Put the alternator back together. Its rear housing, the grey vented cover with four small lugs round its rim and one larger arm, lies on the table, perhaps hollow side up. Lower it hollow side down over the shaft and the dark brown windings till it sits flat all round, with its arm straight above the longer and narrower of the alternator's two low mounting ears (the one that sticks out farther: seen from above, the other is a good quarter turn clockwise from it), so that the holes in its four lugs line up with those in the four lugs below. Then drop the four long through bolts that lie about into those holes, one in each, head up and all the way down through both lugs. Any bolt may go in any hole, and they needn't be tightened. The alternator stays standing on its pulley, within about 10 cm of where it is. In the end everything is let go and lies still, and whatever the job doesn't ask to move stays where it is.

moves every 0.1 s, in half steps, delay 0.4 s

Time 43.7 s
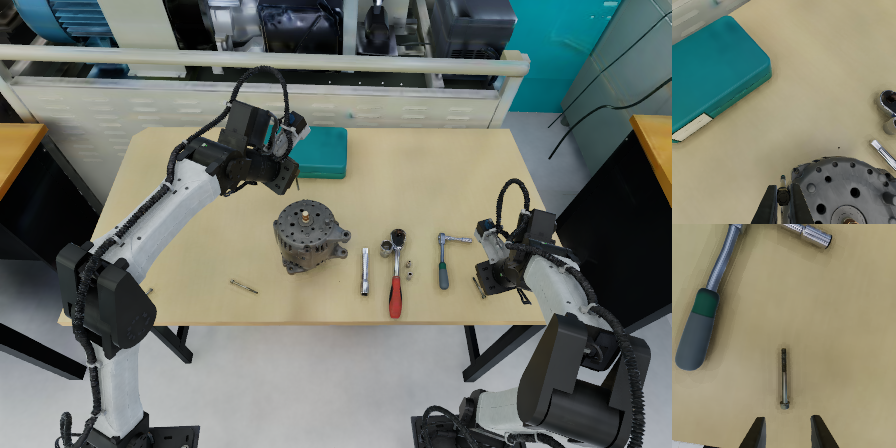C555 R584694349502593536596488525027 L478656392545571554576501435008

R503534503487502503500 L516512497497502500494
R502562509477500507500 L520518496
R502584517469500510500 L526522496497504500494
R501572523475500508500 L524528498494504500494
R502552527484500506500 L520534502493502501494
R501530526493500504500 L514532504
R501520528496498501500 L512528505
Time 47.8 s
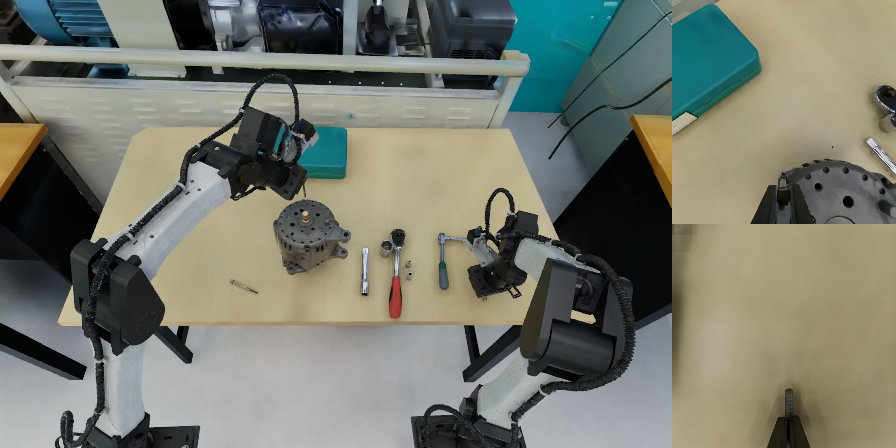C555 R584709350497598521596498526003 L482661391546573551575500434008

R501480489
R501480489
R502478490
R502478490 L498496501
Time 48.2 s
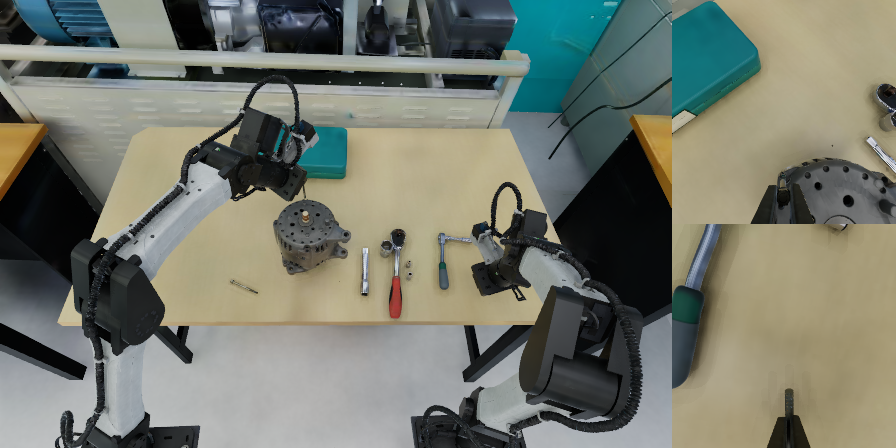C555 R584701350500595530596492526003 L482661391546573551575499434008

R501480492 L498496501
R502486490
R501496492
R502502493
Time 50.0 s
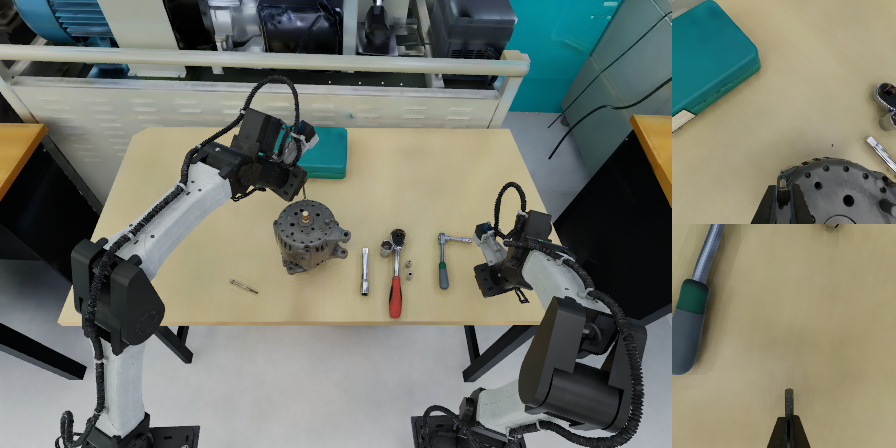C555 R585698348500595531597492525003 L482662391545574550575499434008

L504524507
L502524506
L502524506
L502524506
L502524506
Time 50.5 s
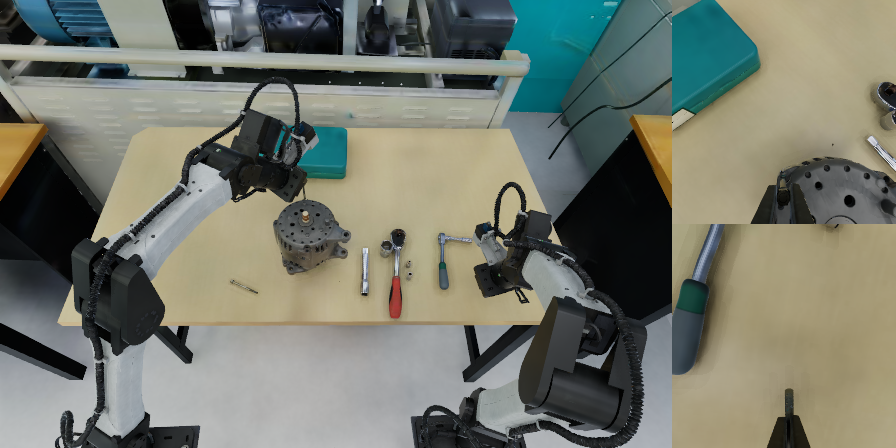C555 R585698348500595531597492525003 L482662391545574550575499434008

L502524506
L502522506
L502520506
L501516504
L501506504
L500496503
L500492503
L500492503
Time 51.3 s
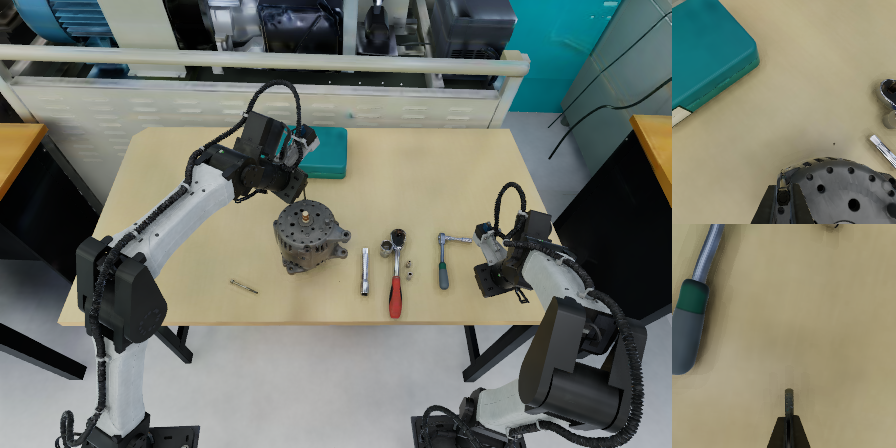C555 R585698348500595531597492525003 L482664391545575549575499434008

L500492503
L501492502
L501492502
L500492503
L501492502
L501492502
L500496503
L498500507
L498508507498500501494
L498518507
L498526507494500502494
L498532504494500502494
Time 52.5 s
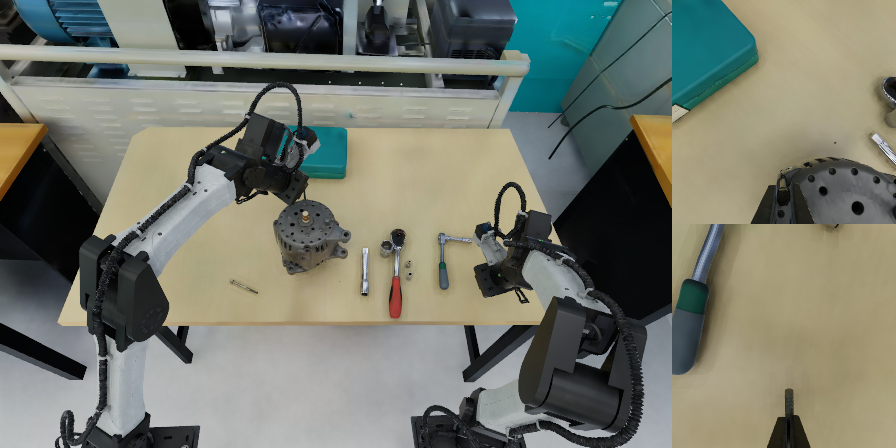C555 R585698348500595531597492525003 L482666391545575549575499434008

L498530504494500502494
L497526503
L497518503
L497516503
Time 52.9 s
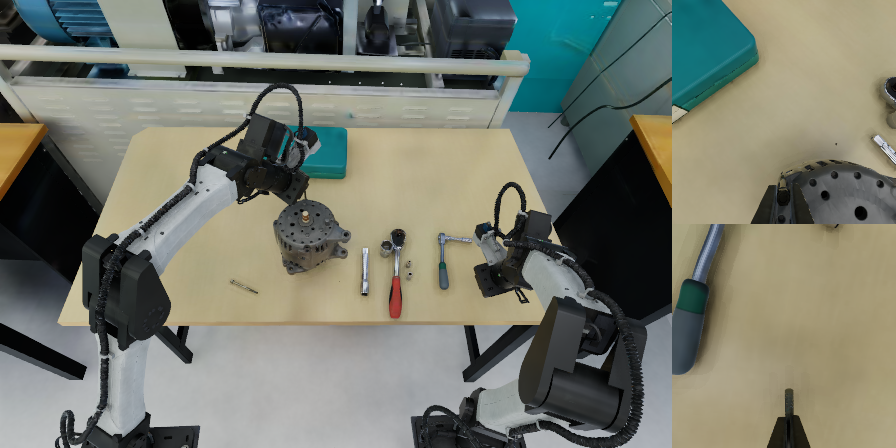C555 R585698348500595531597492525003 L483668392544576548575498434008

L497516503
L497516503
L497516503
L497516503
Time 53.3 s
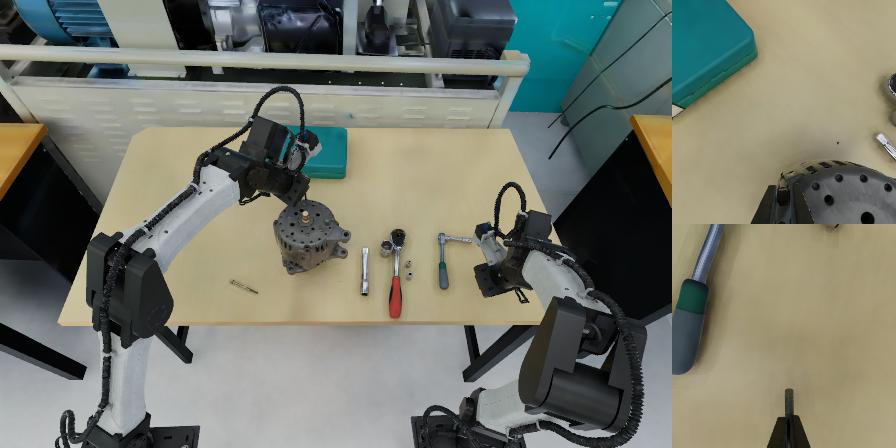C555 R585698348500595531597492525003 L483669392544576547575498434008

L498514501
L498510501
L499508498
L499504498
L499504498
L499504498
L499504498
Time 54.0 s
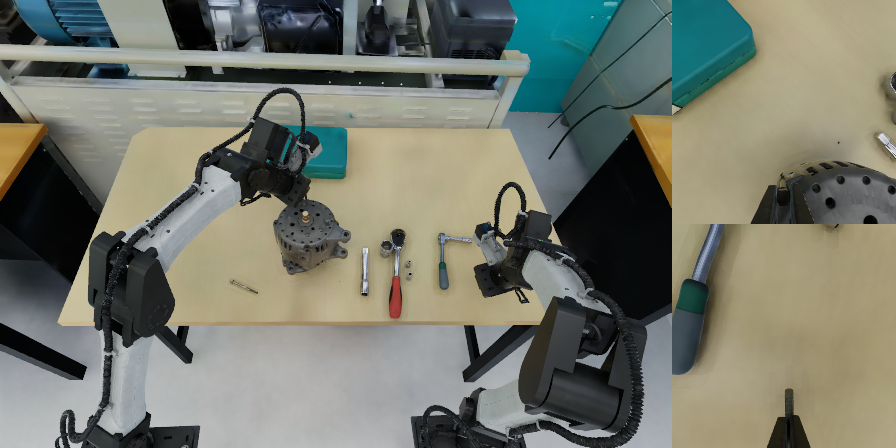C555 R585698348500595531597492525003 L483671392544577547575498434008

L499504498
hold
hold
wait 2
R488492513501504507498 L499500498498500501518
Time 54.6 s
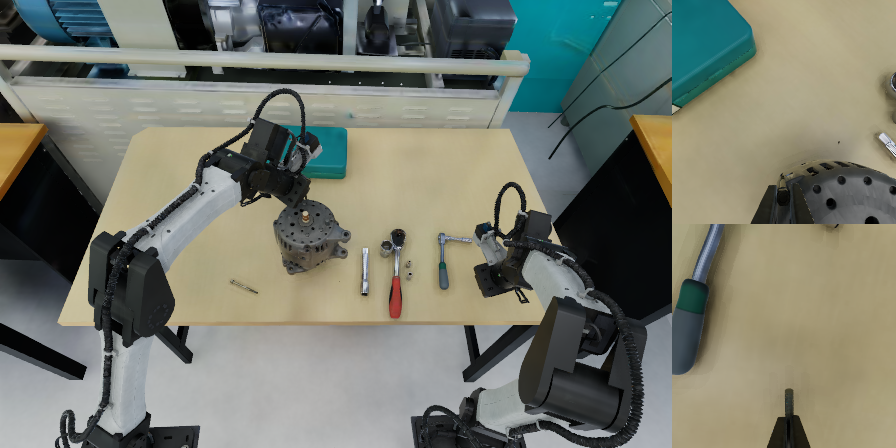C555 R585698348500595531597492525003 L483671392544577547575498433008

R475484526502510514498 L499500498498500501518
R440462556500526534498 L495486494498500501514
R408438584499538554498 L491472489
R371422592492548570498 L488462486
R351422581481556582498 L486452483
R337424555466560587498 L488450486
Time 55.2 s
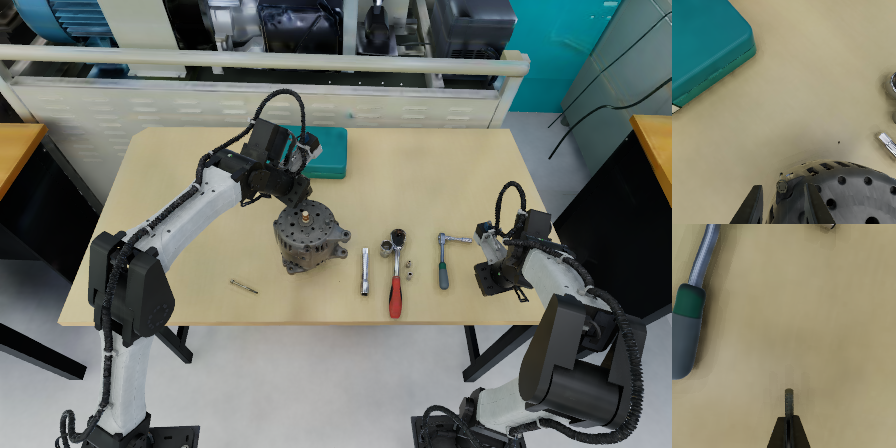C555 R585699349500595531597492523003 L483671392544577547575498433024

R329426541455560589498 L490452488
R325424523444560588498 L492458488
R325422513435558587498 L492460488
R324422498424556581498 L496446477505498496508
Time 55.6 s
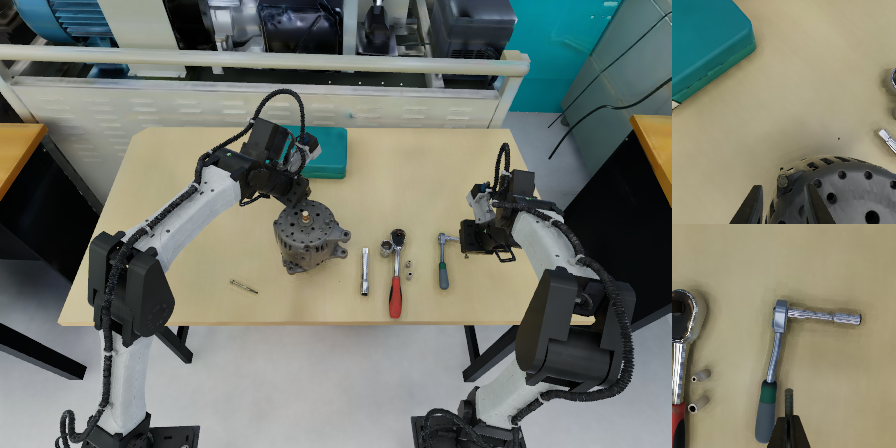C555 R570686368481592536598519502003 L482671392543578546575497434025

R325422487416554577498 L500432466506494492508
R328422471408550571498 L515406432518484482500
R333422459403546568498 L529382402531474471500
R355432451406538557498 L560374385552468456500
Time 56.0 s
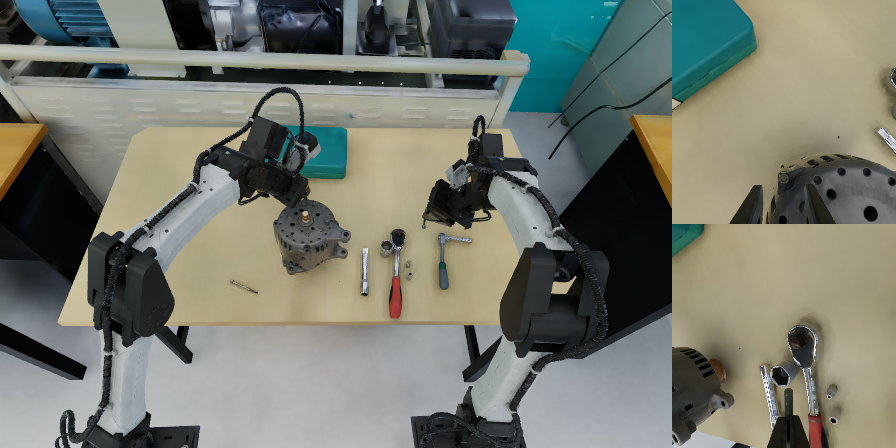C555 R547674379456585529581552471003 L482671391543578545575497434026

R374440448410532548498 L583364400568462441500
R407456450425524535498 L579380430576458432500
R433466455438516526498 L569390457577454426500
R458478460455510518498 L552406511562458437500
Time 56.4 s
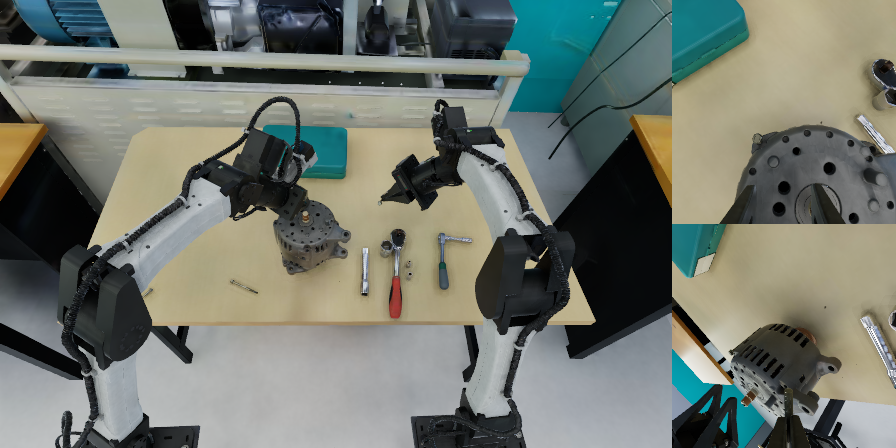C555 R522663381435574515553558438003 L483666379544576549578496437032

R471484467468504512498 L539408548548464446500
R477490470475500508498 L526410567535472457500
R478490474481498508498 L515442564522476471500
R478492474482498507498 L505454546514482480500
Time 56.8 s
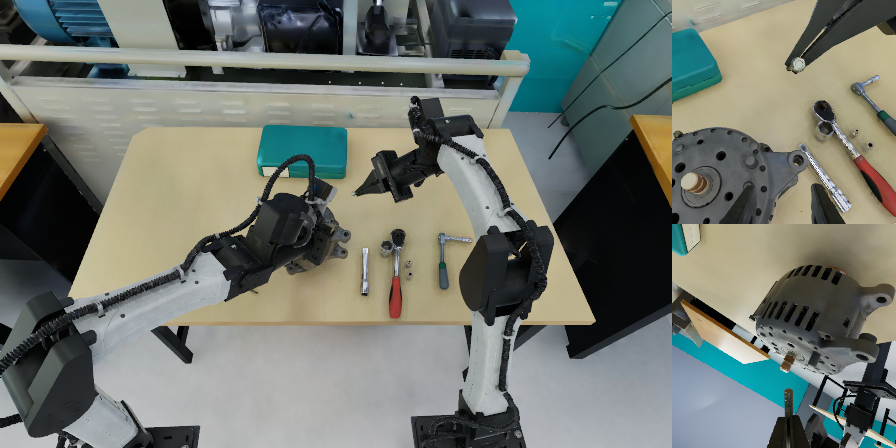C555 R510657378425566504536546419003 L498661361552549570581496442032

R478494474482496507498 L498452531511486482500
R482494479487496506498 L495452522511488485500
R488496486491498505498 L497454518511488485500
R495498491494500502498 L496458517510490487500
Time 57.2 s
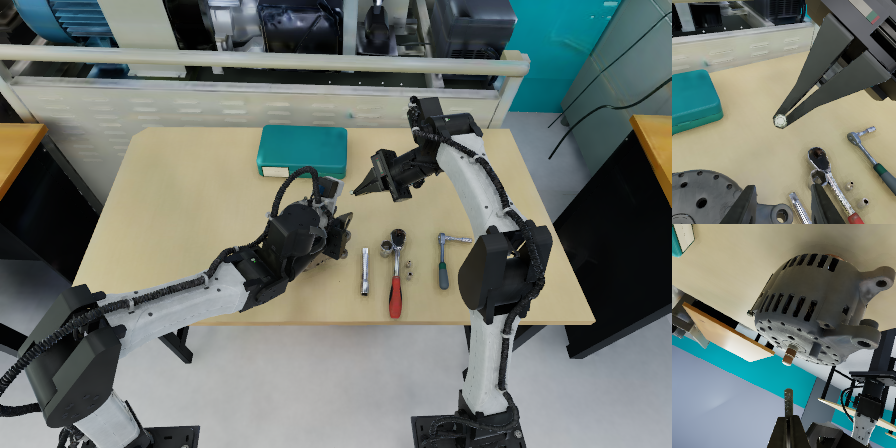C555 R510656378425566503533542416003 L503656366552532579585492448032

R499500496 L497460515508490488500
R502500499 L498466513507492489500
L498478510505494493500
L498494504
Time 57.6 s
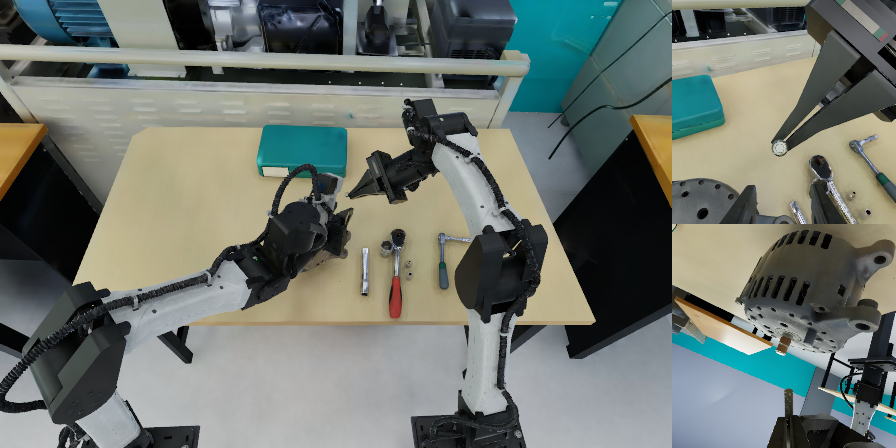C555 R507655375423563498533538414003 L504655368551530581586491449032

hold
L500506500
L502506499
L502506499
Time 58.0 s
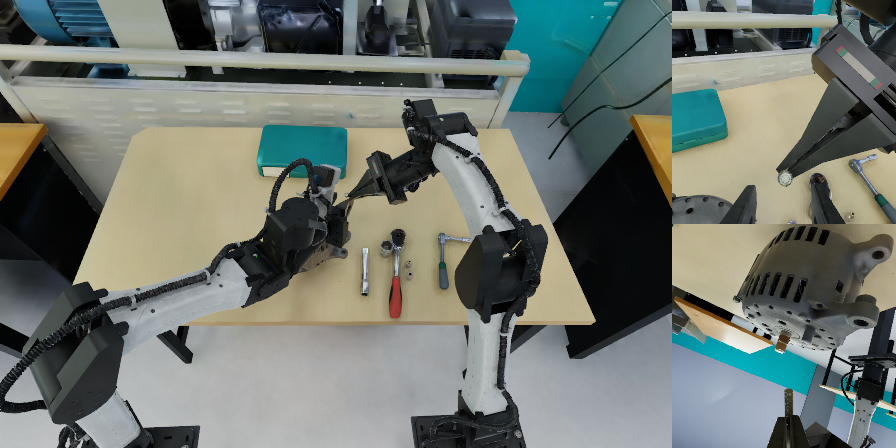C555 R507655375422563497533536413003 L504650370549524584587488452032

L502504499
L502504499
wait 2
L504502502
L507502508
L509500511
L510498512500500500500
L505500509
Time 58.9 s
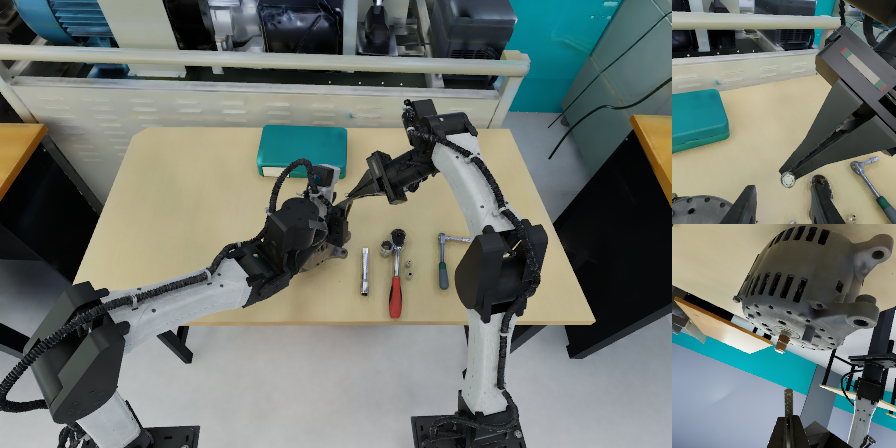C555 R507655375422563497533536413003 L503650370549524584587488453032

L502502506
hold
hold
hold
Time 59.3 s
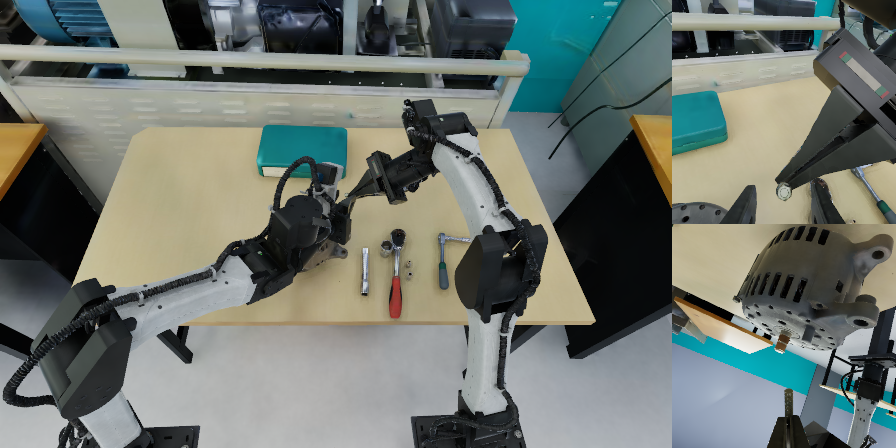C555 R507655375422563497533536413003 L505650372549523584587488453032

hold
L498500501500500500468
L500502500500500500468
L500502500500500500488
L499502498500500500494
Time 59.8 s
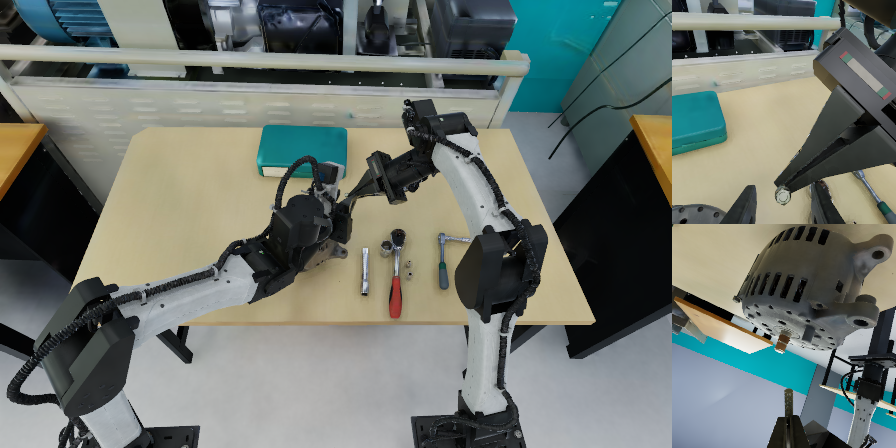C555 R507655375422563497533536413003 L505650372549523584587488453032

L499502498500500500494
L499502498500500500494
hold
hold
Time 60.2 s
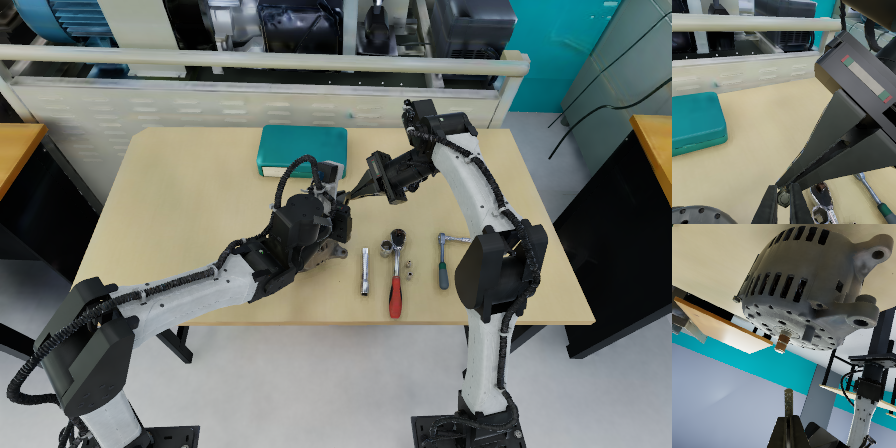C555 R507655375422563497533536413003 L505650372548523584588488453008

hold
hold
R500500500500500500516
R500500500500500500516
R500500500500500500513
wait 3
R515488503
R531478502
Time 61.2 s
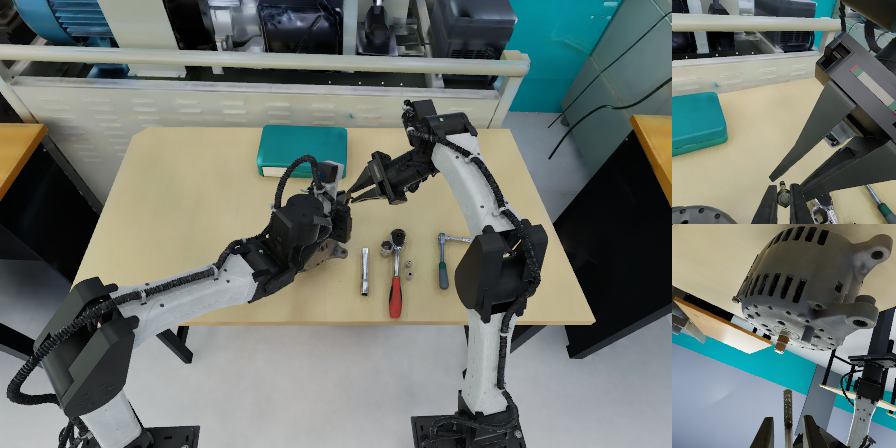C555 R507655374422563497533536413018 L505650372548523584588488453008

R535470501
R541474502
R530494498 L479500503495502507494
R516508494492498499500 L459500504492502512494
R506512495492498499500 L404492508481502524494
R504510499494498500500 L362482502472504535494
R503510500 L332478491460506542494
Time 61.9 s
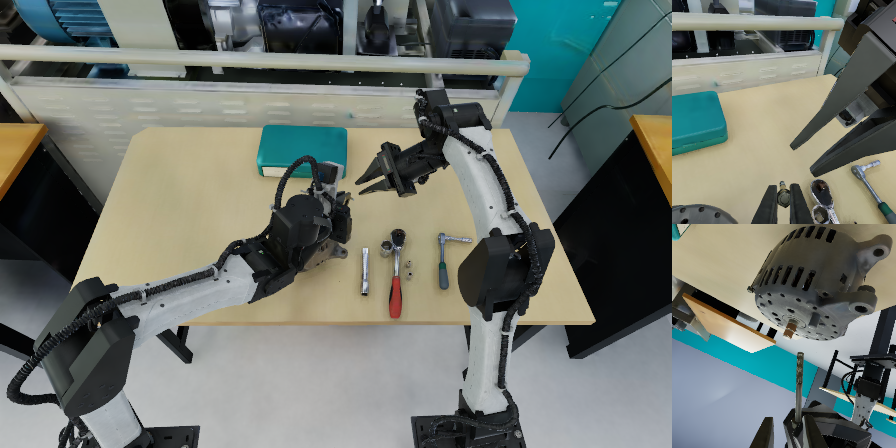C555 R511649375422563500532540414018 L505650372548523584588488453008

R504510502 L324488479452508546494
R503508503 L364530467447514543494
R503504503 L397570454443518538494
L446580446454520526494
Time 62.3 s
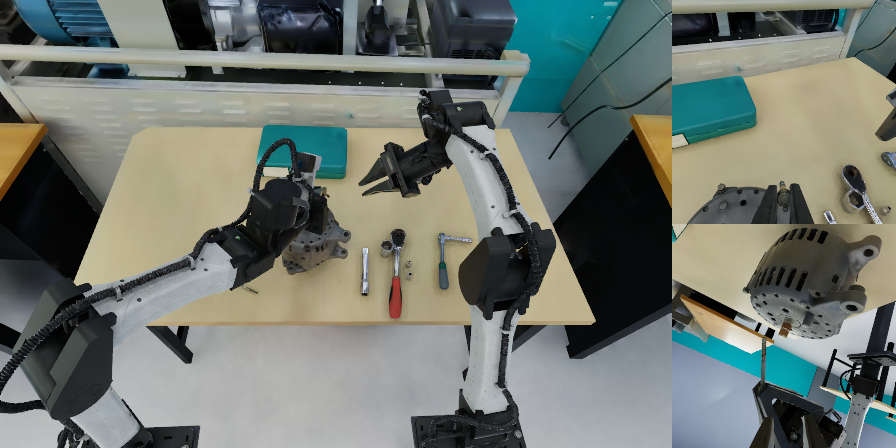C555 R512649374422563499533538414018 L493652377543533584590491457008

L481564450467520517494
L502534462481516508494
L504522470487512506494
L503516473490510503494
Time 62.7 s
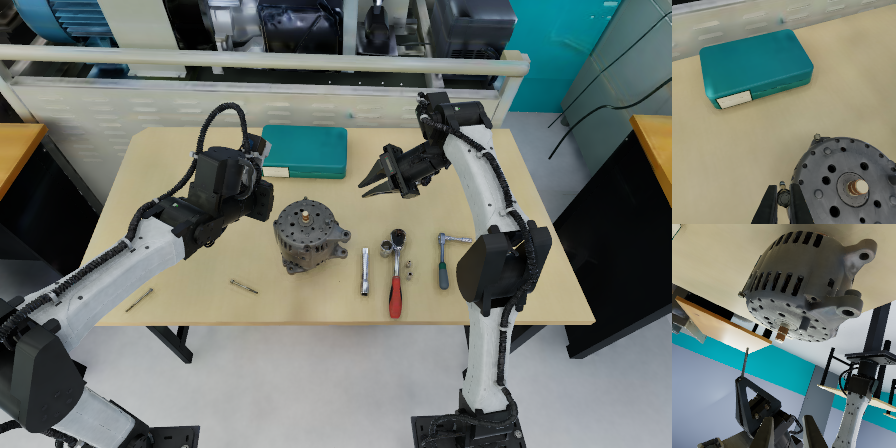C555 R512651375423564497534536413018 L465653379531556577593499462008

L503514476490510503494
L503512476491510505494
L505508478493508504494
L503506482493506504494
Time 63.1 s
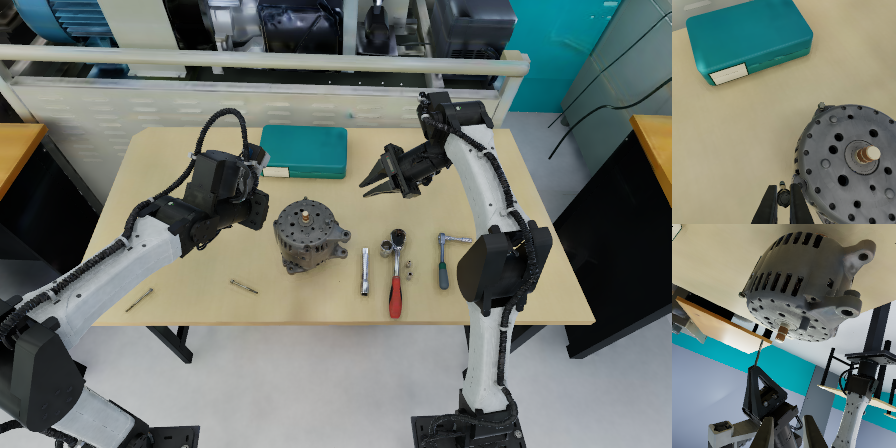C555 R513651375423564497533536413018 L463659376532565569591500458008

L501502486496504501494
L501498492
L502492496
L500490497
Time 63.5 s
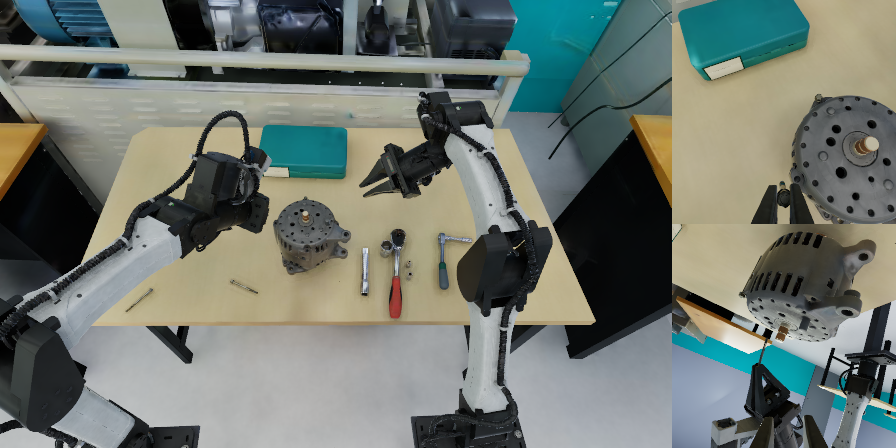C555 R513651375423564497533536413018 L463661375532567567590500456008

L500490500
L500490500
L500490500
L500492500
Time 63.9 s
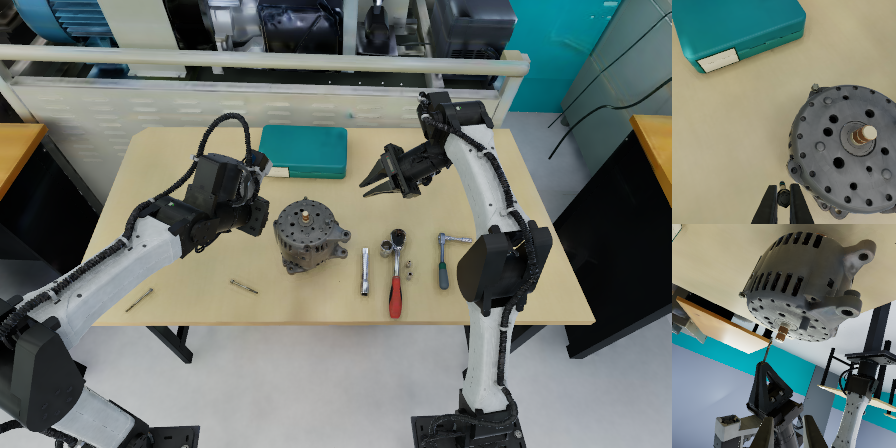C555 R513651375423564497533536413018 L463662373533569564589500455008

L500494500
hold
hold
hold
hold
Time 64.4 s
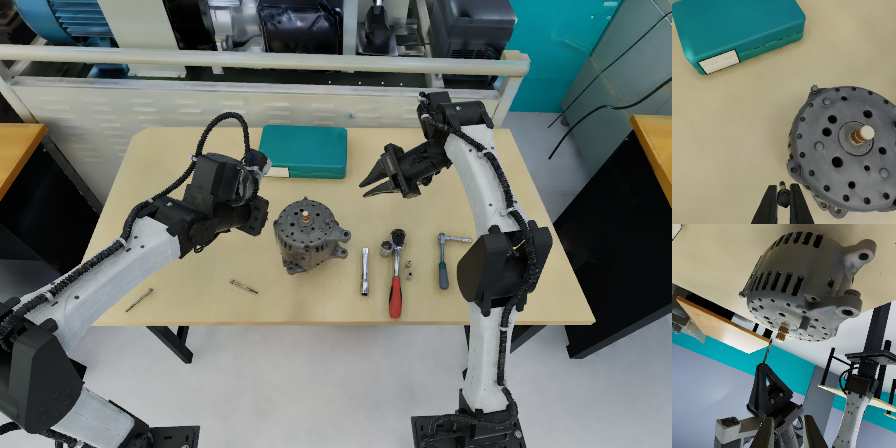C555 R513651375423563497533536413018 L463661373533569565589500455008

L508502503
L516506507500500497494
L523512509497500497494
L527518513
L523524517495498497494
L518530521495496497494
L514528522496496498494
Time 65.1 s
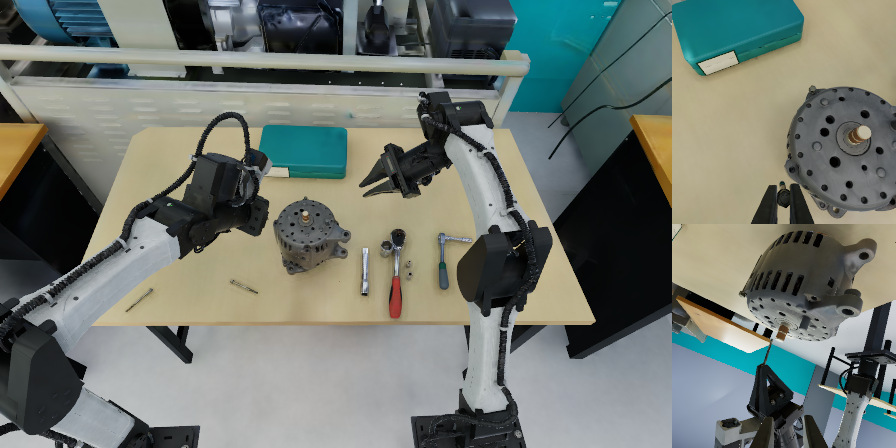C555 R513651375423563497533537413018 L463661373533568565589500455008

L513520521
L513514521
L513512521
L513512521
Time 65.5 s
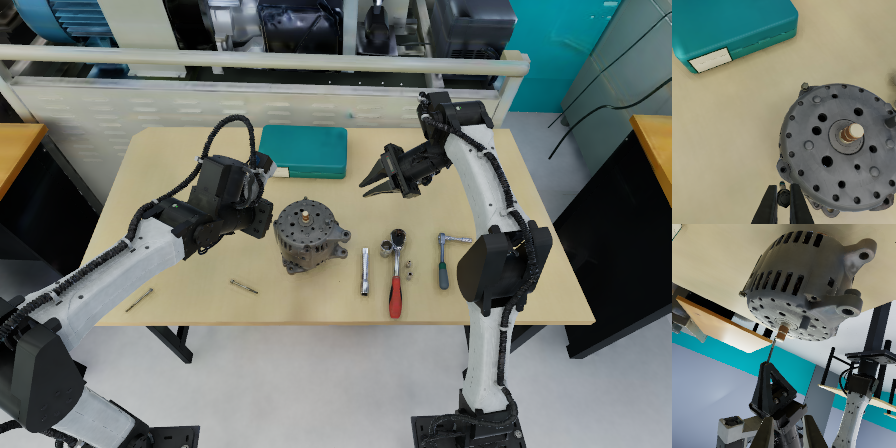C555 R513651375423563497533537413018 L465662372534570563589499454008

L513514521
L510510518
L506498513
L505486509
L502488506
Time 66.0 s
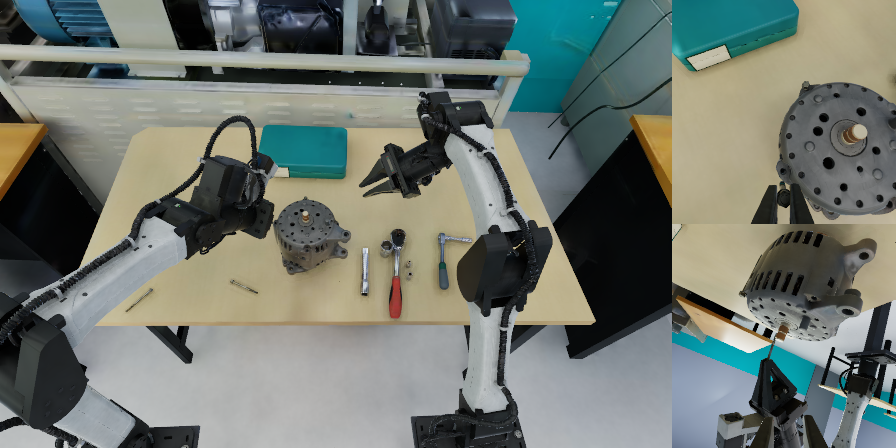C555 R513651375423563497533537413018 L465664373534570563589498454008

L501494504
hold
L497504500
L497504500
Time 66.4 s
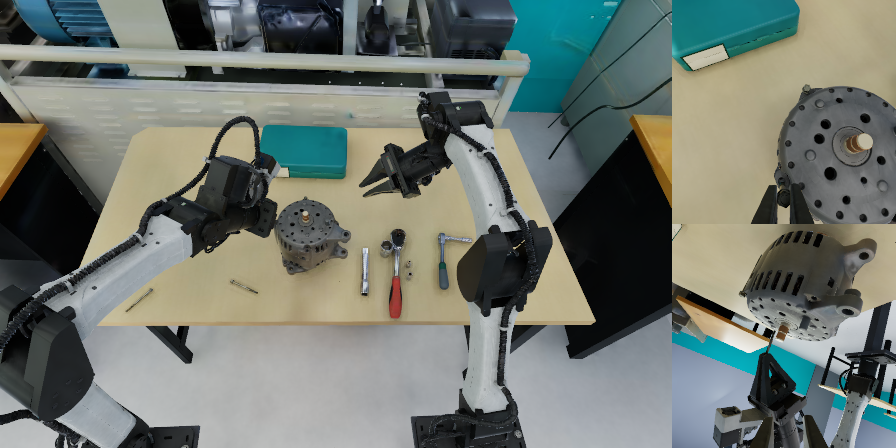C555 R513651375423563497533537413018 L467665374534570563589497455008

hold
hold
hold
hold
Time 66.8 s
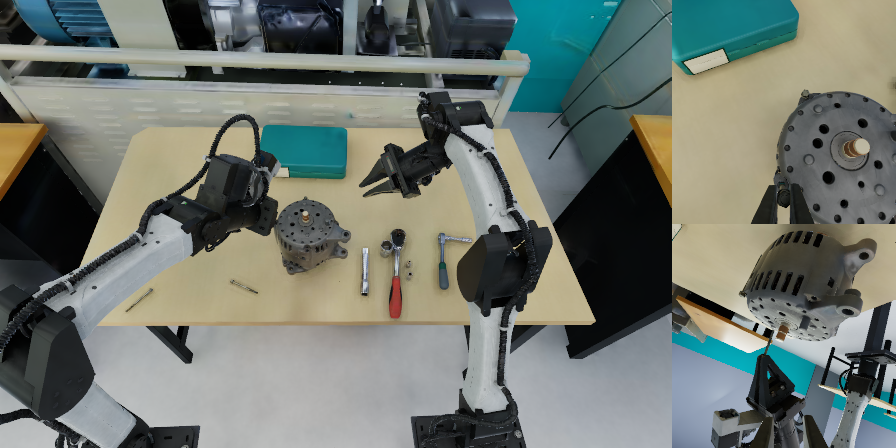C555 R513651375423563497533537413018 L467664375534569563589497455008

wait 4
L496502498
L494506500
L497508500498500501494
L497514500496498501494
L498520501494498502494
L497526503494498502494
L497526503493500504494
L498520501
L497516500
L497510500
L496506501
L497506500
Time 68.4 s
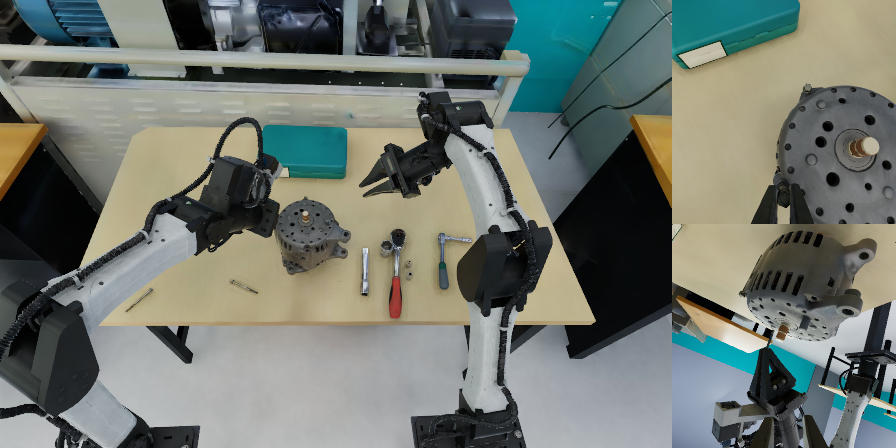C555 R513651375423563497533537413018 L467667375533571562589497455008

L497506500
L497506500
L497506500
L497506500
L499504498
L499504498
L499504498
hold
L499504498
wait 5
L499506498
L497510500497498503494
L497518500494498502494
L498528501493498504494
L498530501493500504494
L498526501493500504494
L497520500
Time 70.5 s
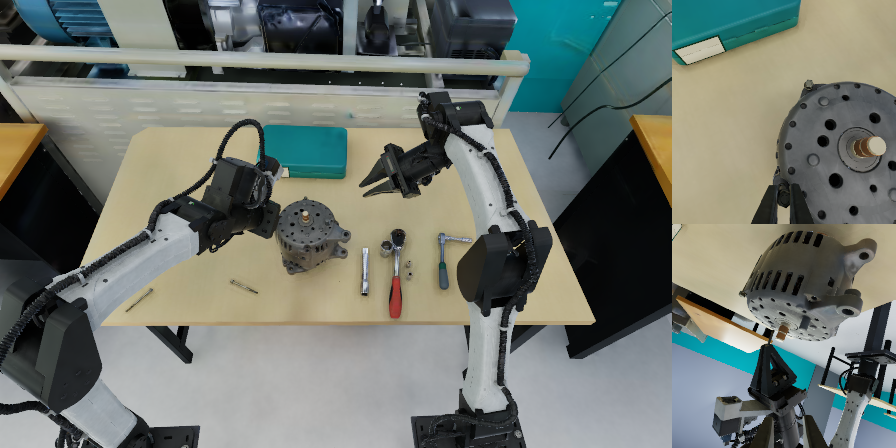C555 R513651375423563497533537413018 L467669375533572561589497455008

L497516500
L497508500
L499506498
L499506498
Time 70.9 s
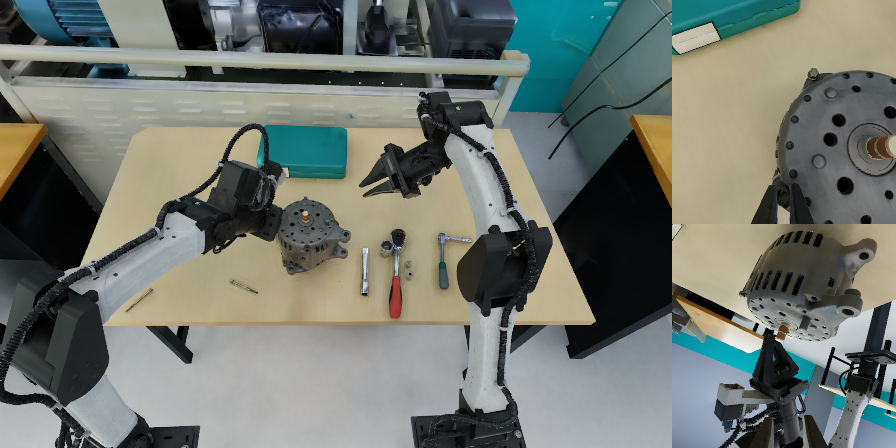C555 R513651375423563497533537413018 L467674376531575558589497455008

L497506500
L497506500
L499506498
L499506498
L499504498
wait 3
L500500500500500500518
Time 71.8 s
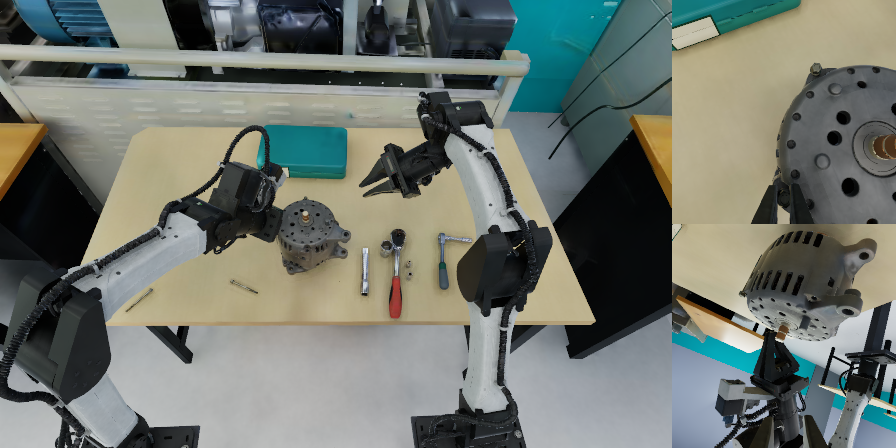C555 R513651375423563497533537413018 L467675375531576557589498455008

L500500500500500500518
L500500500500500500514
L507500496
L507500496
L507500496
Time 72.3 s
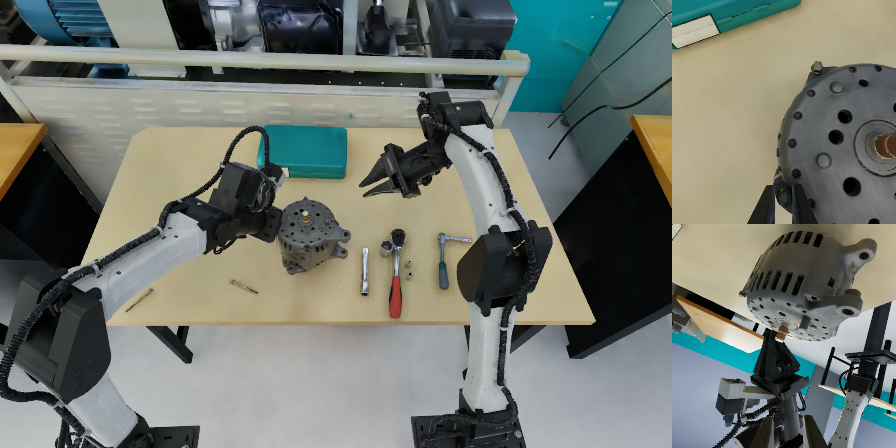C555 R513651375423563497533537413018 L466675376530576558590498456017

L503486492
L500472484
L496464483
L493454480
L485452470495492494500
L480448464492484488500
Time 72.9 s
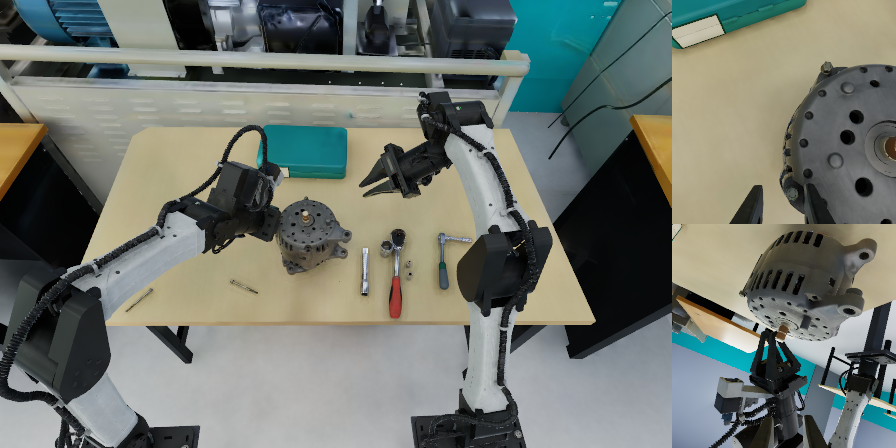C555 R513651375423563497533537413018 L466675376530576558590498456024

L464448449484462475500
L451456434474444464500
L441484424462428459500
L438508421454418455500
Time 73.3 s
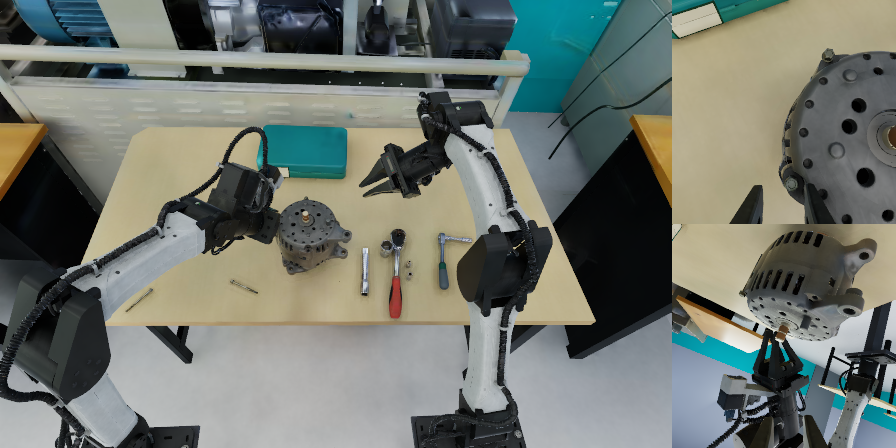C555 R513651375423563497533537413018 L465676374529578556590497457024

L439528429452410457500
L439538431451406458500
L443538436452402459500
L444536440455400462500
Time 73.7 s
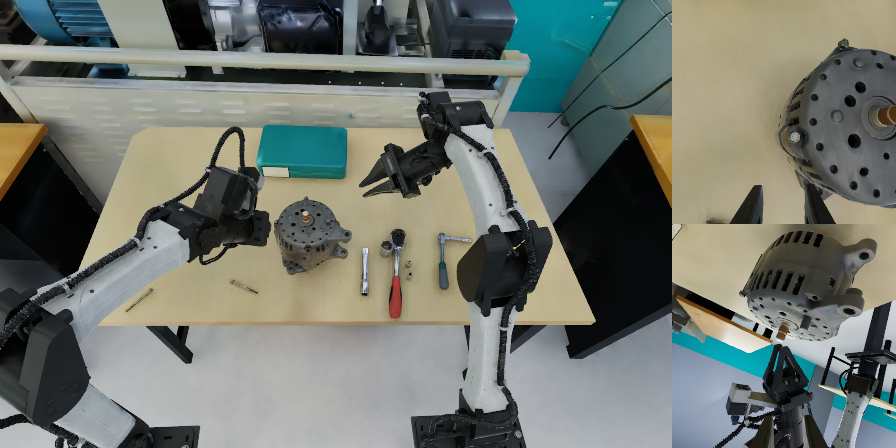C555 R513651375423563497533537413018 L462673368529579555595482476024

L444532440457398465500
L445532439459398467500
L449528444462406472500
L454524450466414476500
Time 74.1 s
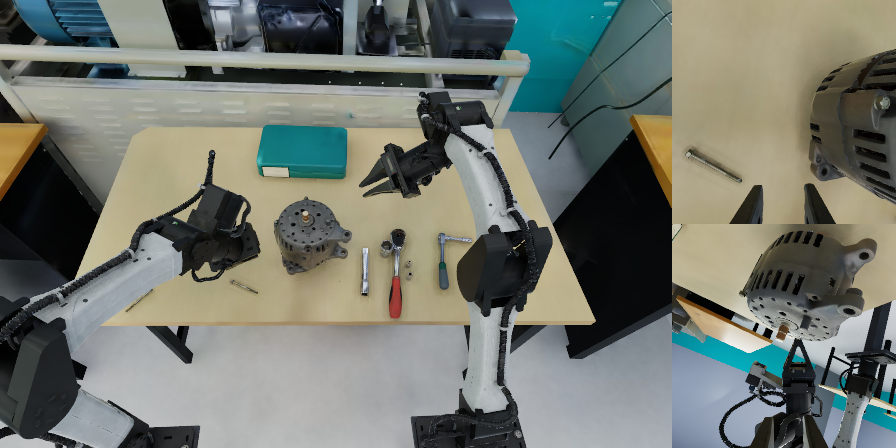C555 R513651375423563497533537413018 L454683358522587544588463529024

L467520465473438487500
L478520477478458495500
L483512483484476500500
L483510483484486503500
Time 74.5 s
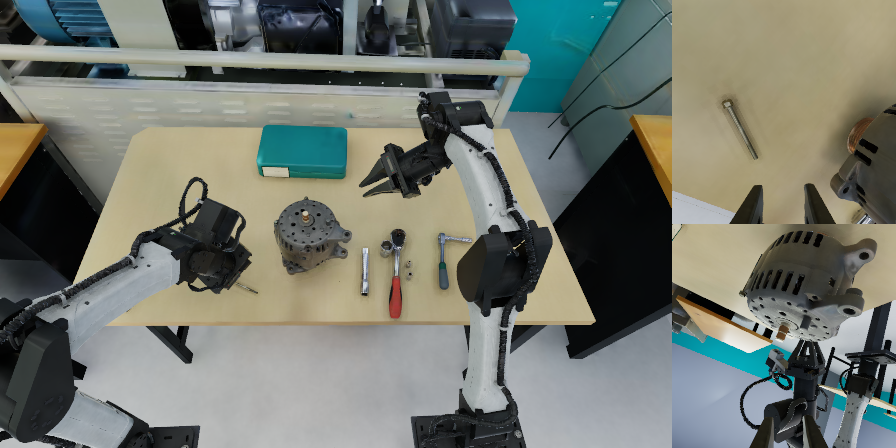C555 R513651375423563497533537413018 L449691351517592536559461571024

L483504486488490505500
L483500486490492503500
L484498487491494505500
L484496487491494505500
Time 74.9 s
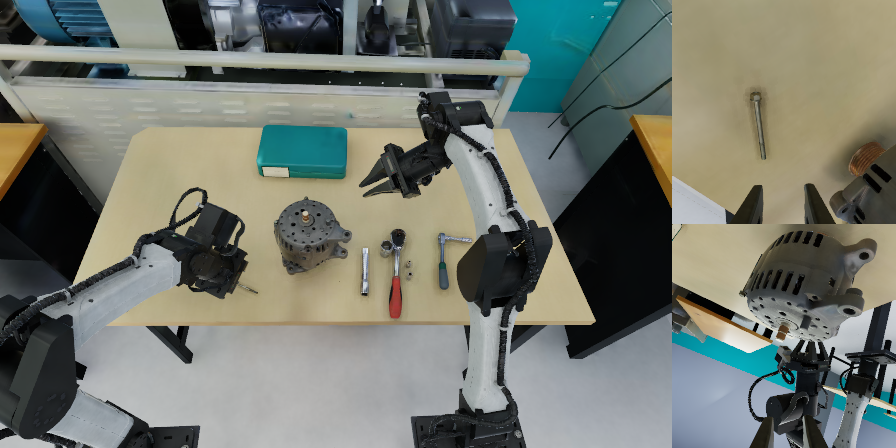C555 R513651375423563497533537413018 L447694350516593533543464583024

L485496489493496504500
L489494493495498504500
L493494498
L498494501
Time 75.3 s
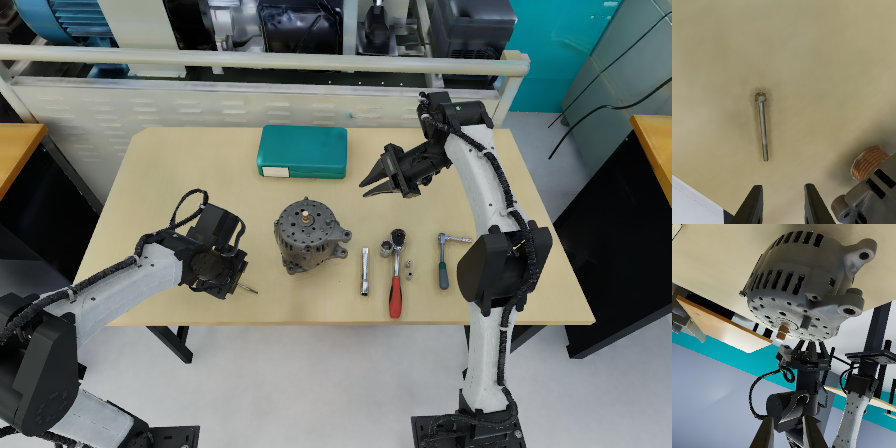C555 R513651375423563497533537413018 L447694349515594531541465584024

L501496502
L501496502
hold
hold
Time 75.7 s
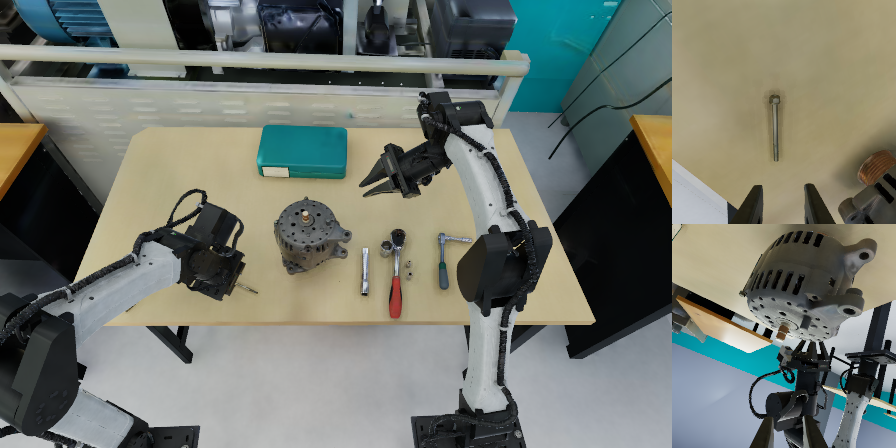C555 R513651375423563497533537413018 L446694348514595528540469586024

L504516505497500503500
L508534509491498505500
L509564513482498507500
L506586513477498510500
L503578510479498510500
L504560507485498507500
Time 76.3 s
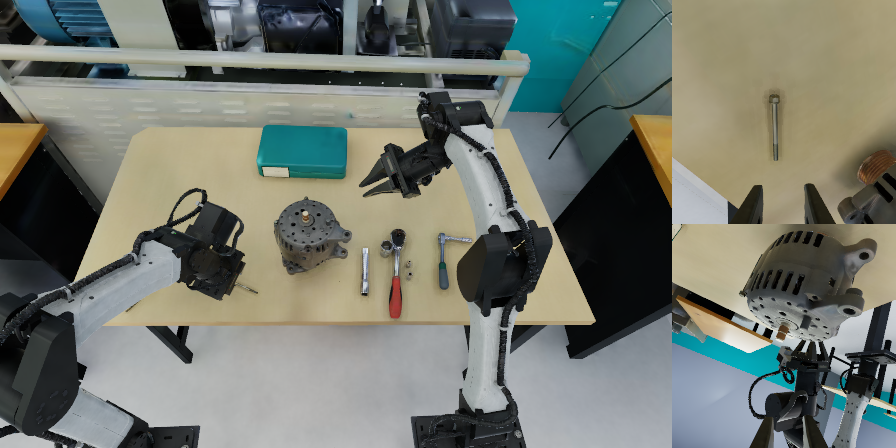C555 R513651375423563497533537413018 L446695348513595527540470586024

L505538506493500504500
L504528505
L503522503
L503516503
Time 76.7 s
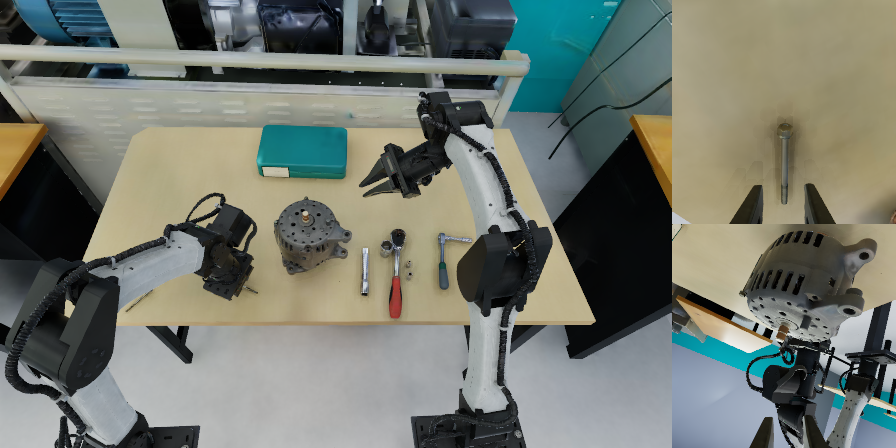C555 R513651375423563497533537413018 L446707350508598516541482590024

L503512503
L501512502
L501512502
L503512503
